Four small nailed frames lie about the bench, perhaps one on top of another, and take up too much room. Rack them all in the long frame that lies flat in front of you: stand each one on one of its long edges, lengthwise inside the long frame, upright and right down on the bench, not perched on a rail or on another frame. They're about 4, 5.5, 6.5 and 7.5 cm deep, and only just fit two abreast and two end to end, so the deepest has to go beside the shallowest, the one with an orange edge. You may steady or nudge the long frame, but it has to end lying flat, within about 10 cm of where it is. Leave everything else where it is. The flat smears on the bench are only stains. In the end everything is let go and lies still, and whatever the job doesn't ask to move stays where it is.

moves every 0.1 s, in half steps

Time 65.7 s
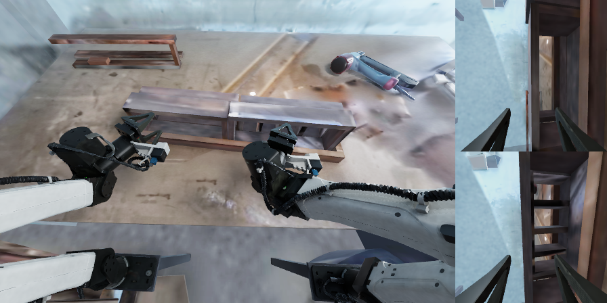C560 R541601326543516589496599484066 L445598334553513584498599485067

R520524484484504476500 L509500496
R520522484484504478500 L509500496
R517522485486504479500 L509500496
R517520485486504479500 L509498496
R517520485485504481500 L509498496
R517520487485504481500 L507498497
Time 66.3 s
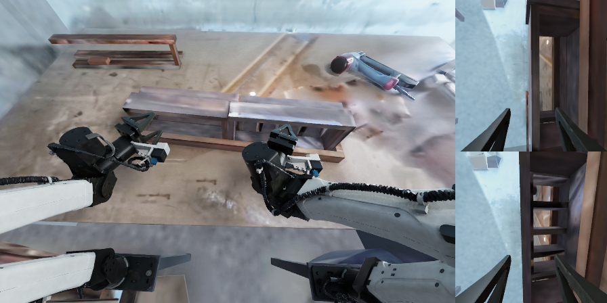C560 R542601325543516589497599483066 L445598334553513584498599486067

R517520487485504481500 L507500497
R517520487485504481500 L505500497
R517520487485504481500 L505502497
R517520487485504481500 L504500499
R517520487485504481500 L504500499
R513518488487502483500 L504500499
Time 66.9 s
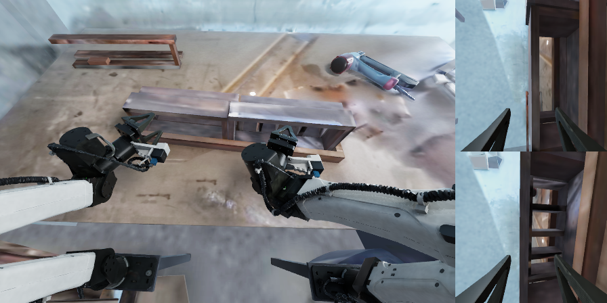C560 R543602324545517588500598481066 L445598333554513583498599486067

R510514492490502488500 L504500499
R507512493492500490500 L504500499
R507510493492500490500 L504500499
R505510493492500490500 L504500499
R507512493492500490500 L504500499
R505510495492500490500
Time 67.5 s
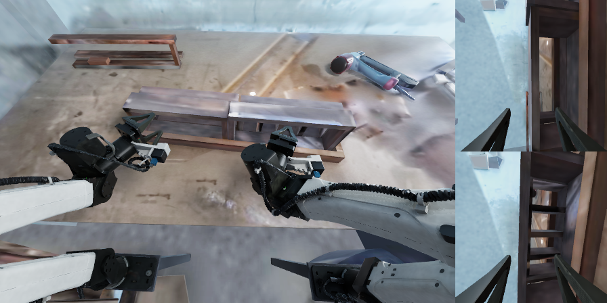C560 R543603324546517587501598480066 L445598333554513583498599486067

R507510495493500493500
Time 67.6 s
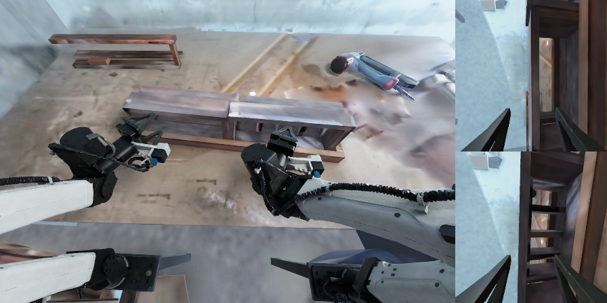C560 R543603324546517587501598480066 L445598333554513583498599486067

done
